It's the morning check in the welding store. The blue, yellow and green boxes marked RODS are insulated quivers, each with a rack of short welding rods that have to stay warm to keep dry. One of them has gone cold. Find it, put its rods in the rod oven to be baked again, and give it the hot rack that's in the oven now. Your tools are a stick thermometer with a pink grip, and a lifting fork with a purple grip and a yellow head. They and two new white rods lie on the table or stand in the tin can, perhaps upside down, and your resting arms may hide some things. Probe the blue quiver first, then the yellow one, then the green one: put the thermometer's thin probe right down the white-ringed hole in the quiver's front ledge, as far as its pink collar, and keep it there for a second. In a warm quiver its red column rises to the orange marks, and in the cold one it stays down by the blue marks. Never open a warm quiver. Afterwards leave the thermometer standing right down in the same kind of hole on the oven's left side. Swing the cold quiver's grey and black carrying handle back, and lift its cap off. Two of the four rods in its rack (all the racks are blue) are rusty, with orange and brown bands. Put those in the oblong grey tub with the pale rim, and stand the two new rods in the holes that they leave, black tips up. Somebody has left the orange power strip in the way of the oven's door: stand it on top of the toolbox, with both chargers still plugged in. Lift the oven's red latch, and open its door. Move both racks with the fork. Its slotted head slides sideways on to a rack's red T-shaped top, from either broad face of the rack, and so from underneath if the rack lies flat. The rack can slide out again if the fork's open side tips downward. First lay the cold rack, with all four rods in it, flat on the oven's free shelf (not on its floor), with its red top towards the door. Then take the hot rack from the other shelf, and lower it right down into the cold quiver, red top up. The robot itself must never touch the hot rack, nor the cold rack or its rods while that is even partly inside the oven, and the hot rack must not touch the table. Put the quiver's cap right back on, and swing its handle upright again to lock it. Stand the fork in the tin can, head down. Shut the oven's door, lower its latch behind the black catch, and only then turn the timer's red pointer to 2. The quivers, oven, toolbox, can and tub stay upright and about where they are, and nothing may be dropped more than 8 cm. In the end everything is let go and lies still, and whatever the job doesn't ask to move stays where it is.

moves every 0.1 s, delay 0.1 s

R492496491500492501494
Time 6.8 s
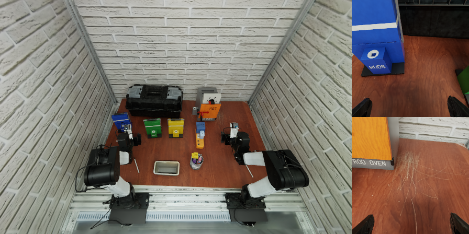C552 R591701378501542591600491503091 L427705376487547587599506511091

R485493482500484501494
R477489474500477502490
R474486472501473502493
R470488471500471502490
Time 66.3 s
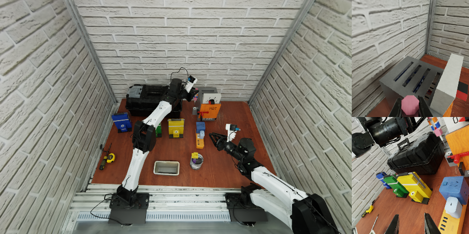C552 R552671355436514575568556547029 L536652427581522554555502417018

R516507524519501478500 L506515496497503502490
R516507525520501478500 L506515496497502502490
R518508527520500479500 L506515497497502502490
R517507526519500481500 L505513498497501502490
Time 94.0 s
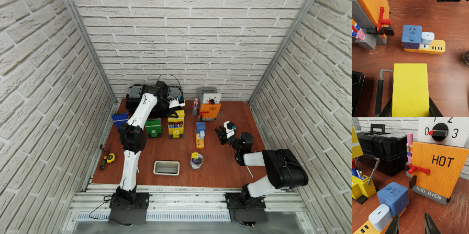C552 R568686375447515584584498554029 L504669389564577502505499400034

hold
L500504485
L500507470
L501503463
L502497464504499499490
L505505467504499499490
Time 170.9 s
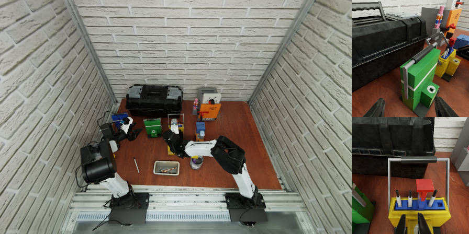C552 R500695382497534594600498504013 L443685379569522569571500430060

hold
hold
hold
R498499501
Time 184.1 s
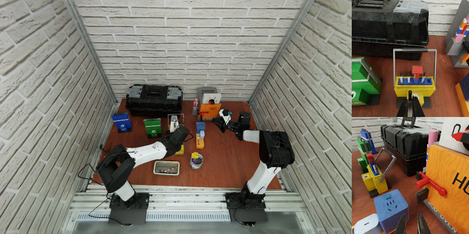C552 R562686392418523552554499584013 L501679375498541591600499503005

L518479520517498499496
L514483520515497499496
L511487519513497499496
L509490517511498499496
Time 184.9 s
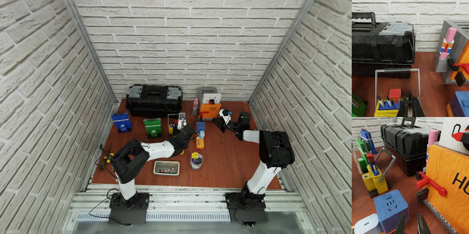C552 R562686392418523552554499584013 L510675382500526597600501500005

L504495512507497499496
L502494509506497498496
L500494508506497498496
L499495506505497498496
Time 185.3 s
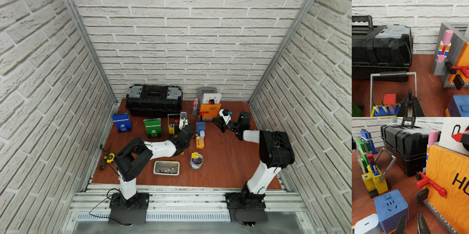C552 R562686392418523553554499584013 L512675384500523597600501499005

L499496506505497499496
L499497506504497499496
L499497506504497499496
L499497505504498498496
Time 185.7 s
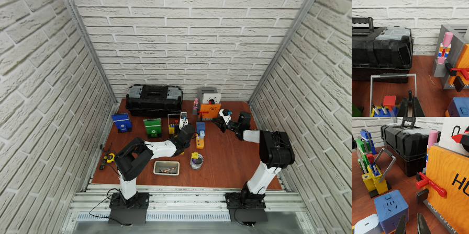C552 R562686392418523553554499584013 L512675384500522598600501500005

L499496503504499498496
L499495502503499498496
L499498501
hold
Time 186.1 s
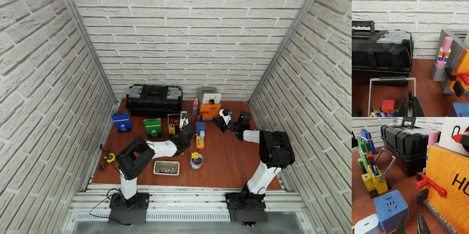C552 R562686392418523553554499584013 L512673385499518598600499501005

L499503500
L499503500
L499503500
L499503500
L500503499
L500503499
L500503499
L500503499
L499504503
L498505507500499501496
L498505507
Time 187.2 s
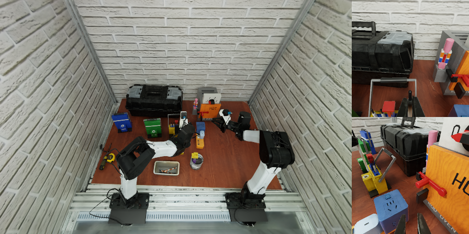C552 R562686392418523553554499584013 L512673386498518598600499502005

L500501505
L502495502
L502492502
L503491501
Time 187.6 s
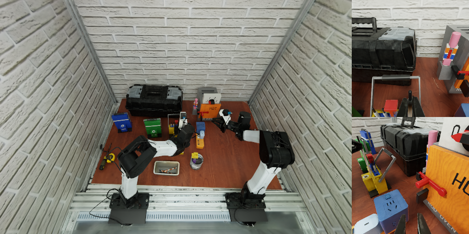C552 R562686392418523553554499584013 L511676387496519598600502504005

L503492502
L502492501
L502494504
L502496507
L502498508
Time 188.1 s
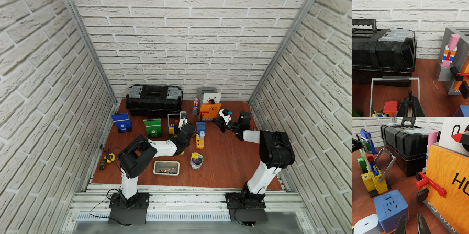C552 R562686392418523553554499584013 L511675387497518598600501503005

L501502508
L501506508
L502506507
L502504505
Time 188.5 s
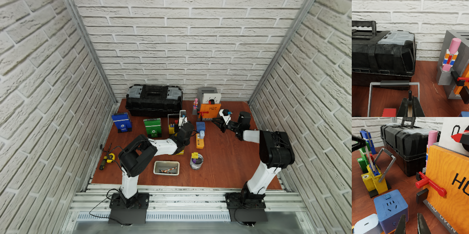C552 R562686392418523553554499584013 L511675390496518598600500504005

L502502503
L502501502
L501501501
L501502501
L501502501
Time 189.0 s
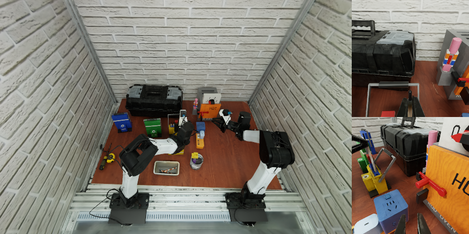C552 R562686392418523553554499584013 L511675391497518598600500503005

L500502501
hold
hold
hold
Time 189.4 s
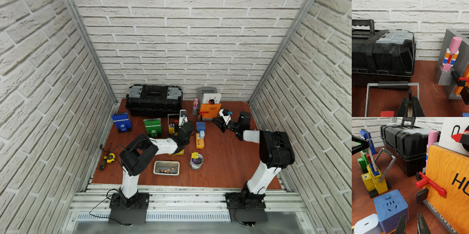C552 R562686392418523553554499584013 L511676391497518598600500503005

L500503500
L500507500500500501496
L500507500
L499506499
L499503499
L499502498
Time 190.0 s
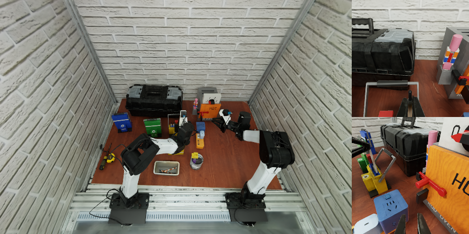C552 R562686392418523553554499584013 L511677391497518598600500503005

L498503498
L498503498
L498503498
L498504498
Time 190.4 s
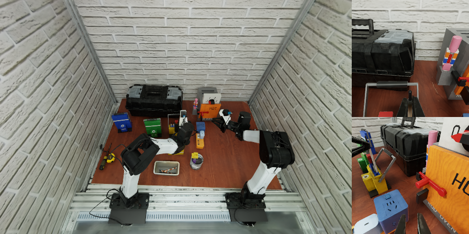C552 R562686392418523553554499584013 L511677391497517598600500503005

L498504498
L499503499
hold
L500503500
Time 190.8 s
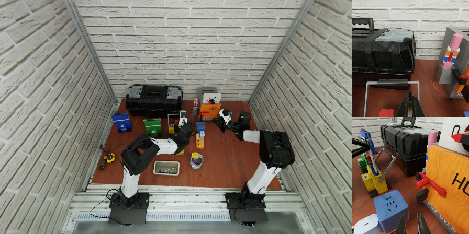C552 R562686392418523553554499584013 L511678391497518598600500503005

L500506500
L500507500
L500510500
L500511500
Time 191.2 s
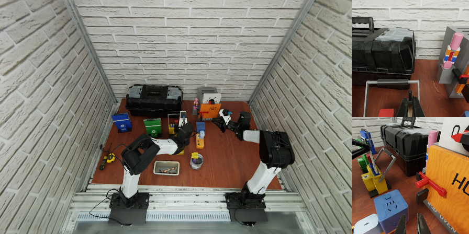C552 R562686392418523553554499584013 L511678391497518598600500503005

L500509500
L500506500
L500502500
hold
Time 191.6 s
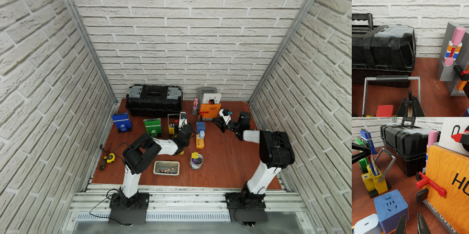C552 R562686392418523553554499584013 L511681391497518598600501503005

hold
hold
hold
hold
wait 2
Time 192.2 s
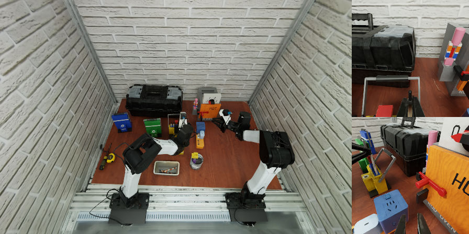C552 R562686392418523553554499584013 L511681391497518598600500503005

hold
L500503500
L500505500
L500506500
L500506500
L500503500
hold
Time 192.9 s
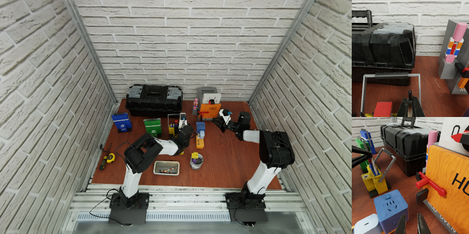C552 R562686392418523553554499584013 L511683391497518598600501503005

hold
hold
hold
hold
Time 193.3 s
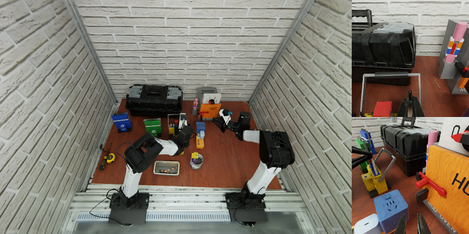C552 R562686392418523553554499584013 L511683391497518598600501503005

L500508500
L500517500
L500524500
L500526500
L501518500
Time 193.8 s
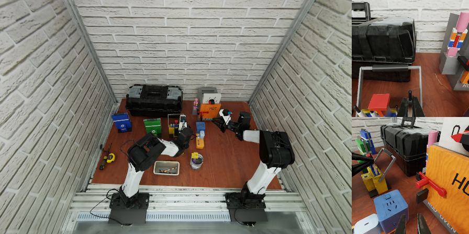C552 R562686392418523553554499584013 L511689391497519598600502503005

L501511501
L501508501
L501508501
L500506500
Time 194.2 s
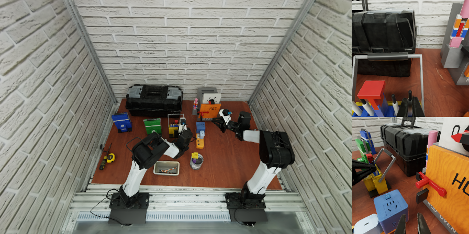C552 R562686392418523553554499584013 L511695391497519598600501503005

L500503500
L500500500500500500514
L500500500500500500508
L500501500500500500505
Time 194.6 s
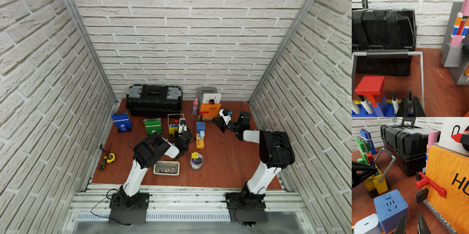C552 R562686392418523553554499584013 L511696391497518598600501503015

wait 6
L501500499
L500500498
L500500498
hold
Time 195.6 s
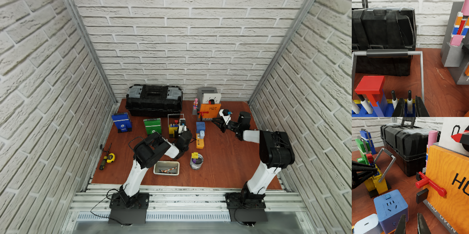C552 R562686392418523553554499584013 L511696391497518598600501503013

L500498499
L501498499
L500498499
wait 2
L500498500
L500497494
L501496489
L502495485
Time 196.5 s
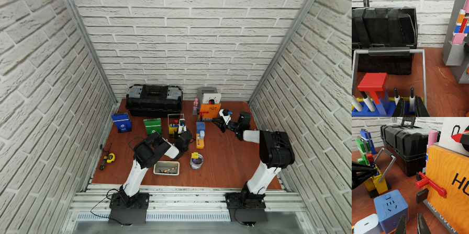C552 R562686392418523553554499584013 L510697390496519598600502504013

L503491489
L503486491502500497500
L502483493502500496500
L502482492503500496500
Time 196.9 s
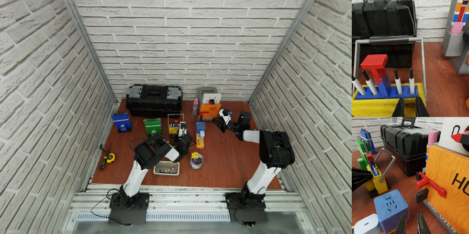C552 R562686392418523553554499584013 L510699386496520598600505503013

L503483491502500496500
L503485490502500496500
L502485492502500496500
L502486495502500496500
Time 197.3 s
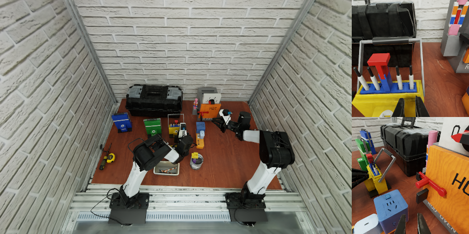C552 R562686392418523553554499584013 L511698383496520598600504503013

L501486498502499496500
L501487499502499496500
L502487499502500496500
L503487499502500496500
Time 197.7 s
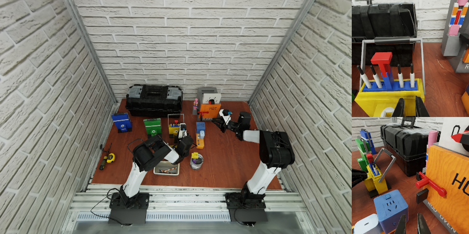C552 R562686392418523553554499584013 L510698383496519598600504504013

L502488499502500497500
L502493500
L501498500
L500500501
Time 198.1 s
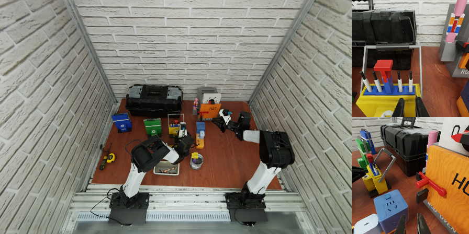C552 R562686392418523553554499584013 L511694383496518598600501504013

hold
L506486498492501500518
L512471496485502500518
L524462492480503500526
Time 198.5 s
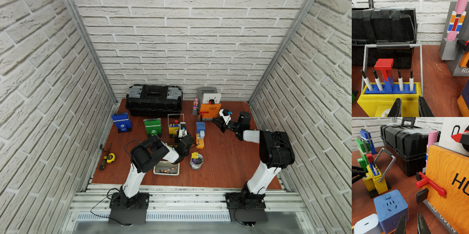C552 R562686392418523553554499584013 L511693382496521598600501504025

L533466488476504500517
L537499481473505504520
L535529476471505509512
L528543475473503511506
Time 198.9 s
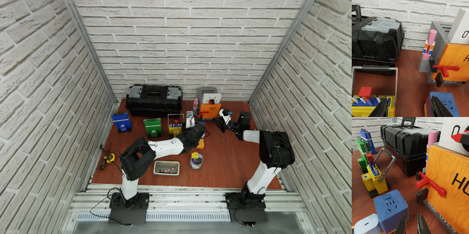C552 R562686392418523553554499584013 L524673381502533595600491501054

L528552477474503511510
L528553478475502510510
L526548481477502508505
L521551483477502507508
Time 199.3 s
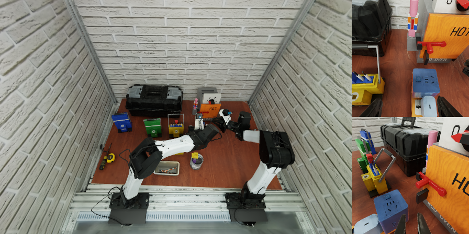C552 R562686392418523553554499584013 L536680375504551586600495498066

L513554486478502506508
L508556488479502506505
L504548490483502506500
L502542493487501505500
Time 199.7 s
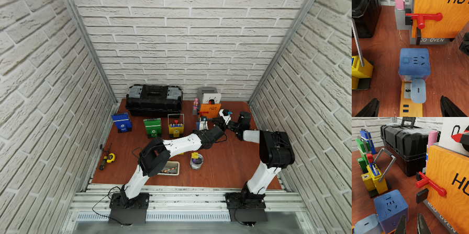C552 R562686392418523553554499584013 L542690372505565576600497497073

L501536495490501504500
L501533497492501503500
L501531498493501503500
L501530499493501504500
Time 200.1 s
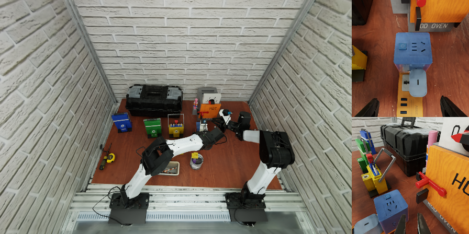C552 R562686392418523553554499584013 L543696370505570571600497496074

L500530499494500504500
L500529499494500504500
L500527499494500503500
L500525500495500503500
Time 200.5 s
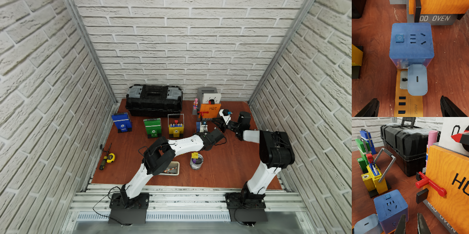C552 R562686392418523553554499584013 L543700370505572569600497496074

L500522500495500503500
L500520500496500503500
L499518501496500503500
L498517501497500503500
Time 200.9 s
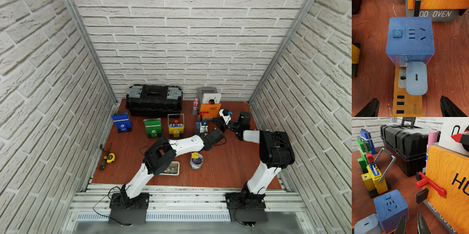C552 R562686392418523553554499584013 L544701369505573568600497496074

L498517501497500503500
L498517501497500504500
L498515501497500503500
L498510501498500503500
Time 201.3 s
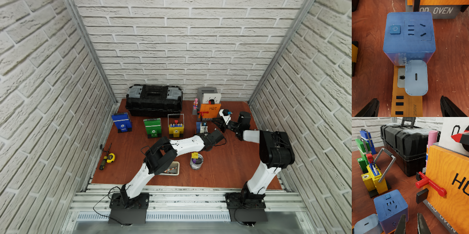C552 R562686392418523553554499584013 L544704369504574567600498496074

L497504500
hold
hold
hold
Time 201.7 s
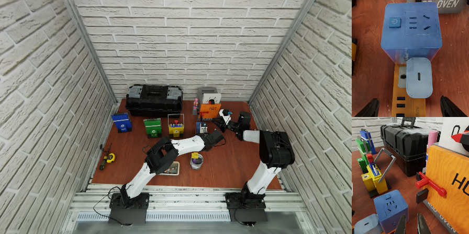C552 R562686392418523553554499584013 L543706369503575566600500496074

L500502501
L499506503
L499510504
L499513504
L500512503
L500510501
L500508500
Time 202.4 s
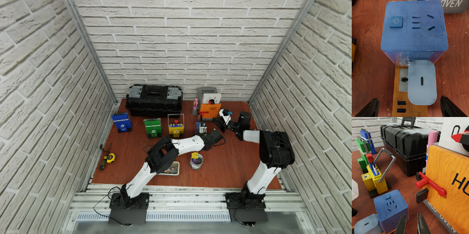C552 R562686392418523553554499584013 L543707371502575566600500497074

L499507499
L499508499
L499508499
L499507499
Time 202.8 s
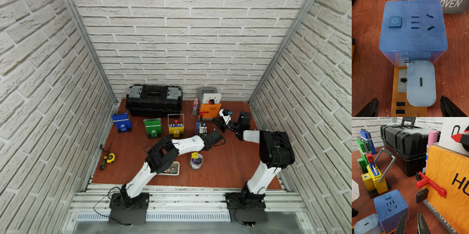C552 R562686392418523553554499584013 L543708371503575566600499496074

L499505499
L500511500
L500518501
L500525502
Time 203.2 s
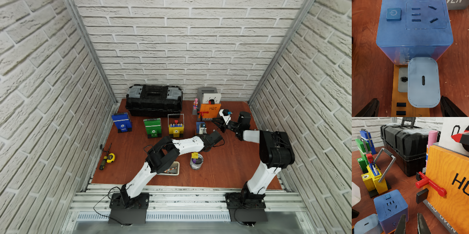C552 R562686392418523553554499584013 L543710371503575566600500496074

L500528503
L501518503
L502506503
L503497502
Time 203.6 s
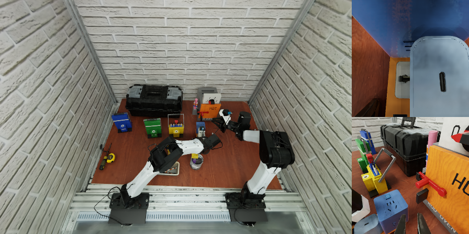C552 R562686392418523553554499584013 L542719371502576566600501496074

L502496501
L501497501500500499460
L500497501500500499460
L500497501500499499460
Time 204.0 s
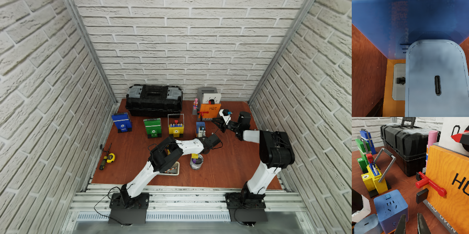C552 R562686392418523553554499584013 L543719371503575566600500496053

L500497501500499499460
L500497500500499499460
L500497500500500500460
L500492500
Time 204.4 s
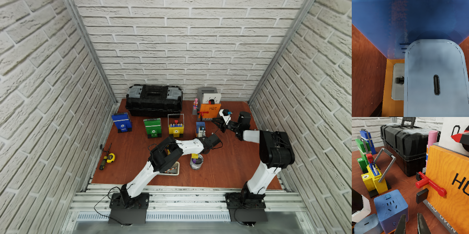C552 R562686392418523553554499584013 L543719371503575566600500496050

L500487500
L500488500
L500488500
L500488501
L500488500
L500488500
L500489501
L501489501
L501490501
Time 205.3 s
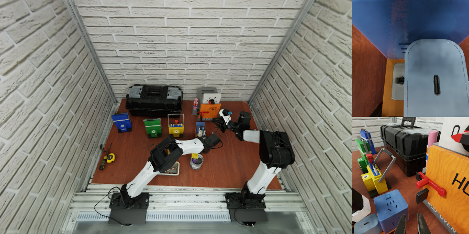C552 R562686392418523553554499584013 L543718371502576565600501495050

L501481501
L502472502502499498490
L503464503503499497490
L506457506504499496490
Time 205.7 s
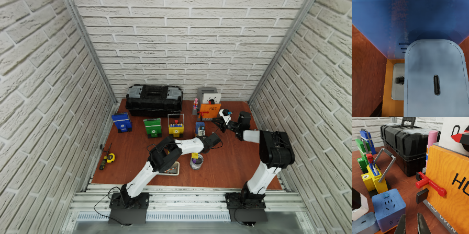C552 R562686392418523553554499584013 L541717369500578563600504495050

L508461507505499494490
L509469508506499494490
L507479507506499495490
L506486507505499496490
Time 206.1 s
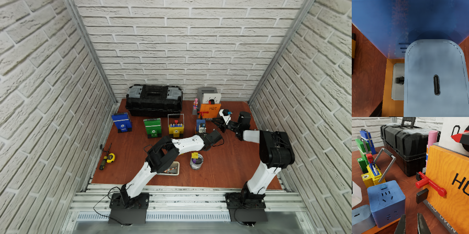C552 R562686392418523553554499584013 L541710369500578562600504495050

L507487507505499496490
L508486508505499495490
L508486508505499495490
L507487507505499495490
